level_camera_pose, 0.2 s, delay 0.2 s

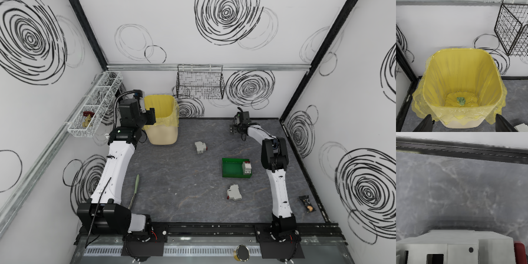R 279 863 754, -4 78 63, 100 -1 7, 90. L -237 513 565, 1 37 93, 100 0 -1, 59. Camera 888, 0 76 65, 100 0 0
R570716438496578563600499507090 L441628391501537593600500499059

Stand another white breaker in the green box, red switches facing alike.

R569714439495577563600500507090 L441628391501537593600500499058
